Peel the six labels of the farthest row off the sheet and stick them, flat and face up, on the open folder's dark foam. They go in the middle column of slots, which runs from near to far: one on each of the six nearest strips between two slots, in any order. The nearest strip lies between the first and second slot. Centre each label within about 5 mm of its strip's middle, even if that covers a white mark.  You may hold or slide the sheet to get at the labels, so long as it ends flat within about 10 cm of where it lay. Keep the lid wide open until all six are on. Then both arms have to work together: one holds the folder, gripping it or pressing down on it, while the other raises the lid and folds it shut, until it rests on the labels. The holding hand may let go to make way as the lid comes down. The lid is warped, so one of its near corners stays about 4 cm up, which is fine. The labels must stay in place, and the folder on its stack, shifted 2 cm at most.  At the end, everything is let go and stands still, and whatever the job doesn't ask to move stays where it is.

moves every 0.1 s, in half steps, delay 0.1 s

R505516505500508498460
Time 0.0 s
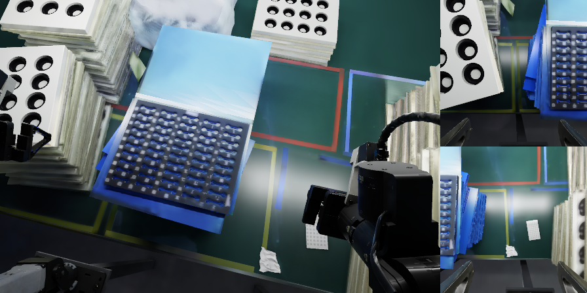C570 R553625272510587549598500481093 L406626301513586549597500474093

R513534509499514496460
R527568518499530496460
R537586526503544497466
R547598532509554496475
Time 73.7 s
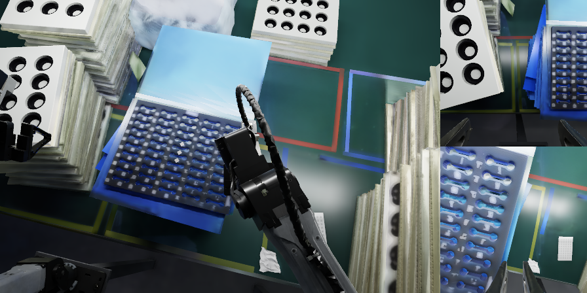C570 R518655292503591542600498499019 L406626301513586549597500474093

R662474472512568497500
R661482468509566496500
R658508462507566496500
R651528462505564495500
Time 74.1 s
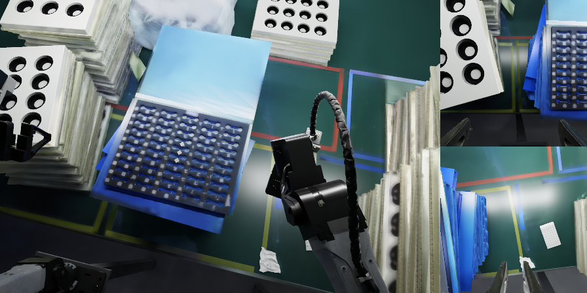C570 R544655288517590540593498464019 L406626301513586549597500474093

R632558466507564494500
R614576479511564493500
R592596490513564493500
R578602500517566492500
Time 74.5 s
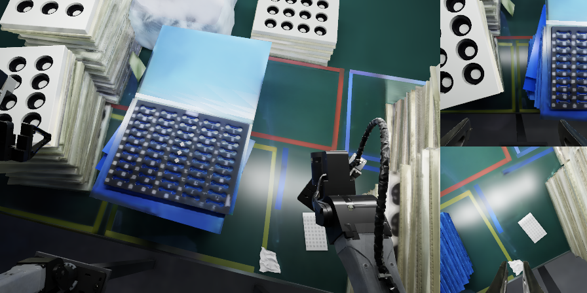C570 R564669279530591527576494436019 L406626301513586549597500474093

R566614511517566492500
R562624512514568490500
R559626513516570490500
R557626513516572490500
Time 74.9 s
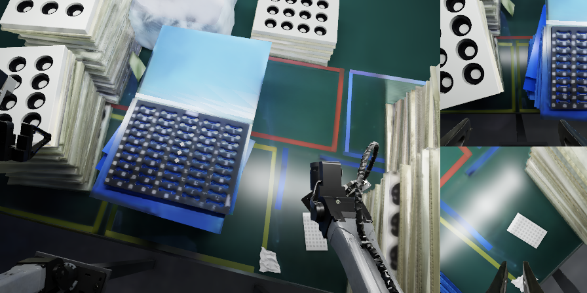C570 R573691276538591515552492415019 L406626301513586549597500474093

R550628513518572488500
R546630512516572488500
R536614512515564486500
R532594513513558487500
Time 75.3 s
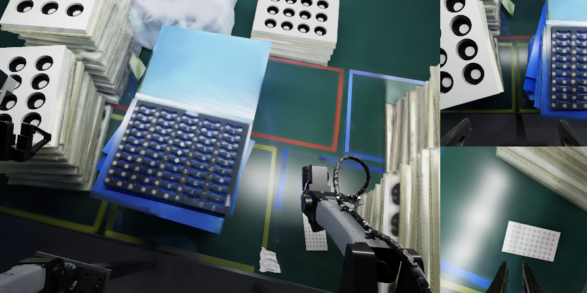C570 R578716274543590501521491403019 L406626301513586549597500474093

R526562523516542488500
R525542527516530488500
R523524517512518489500
R522516513507510488500
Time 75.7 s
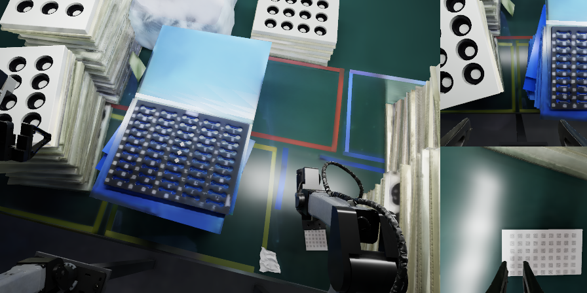C570 R579729274543590495501494400019 L406626301513586549597500474093

R519506510504506489500
R518502508502504489500
R518496506500502490500
R517494504500502490500
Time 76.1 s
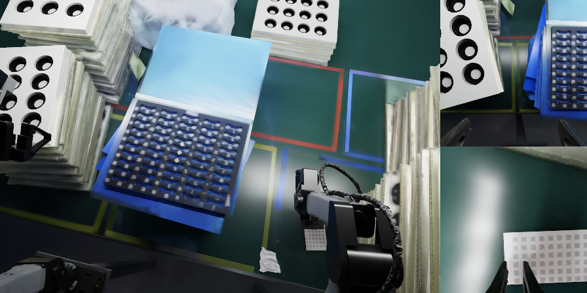C570 R580732275544590497498497400019 L406626301513586549597500474093

R517492502500502490500
R517492502500502490500
R518492500498500490500
R518492498498500490500
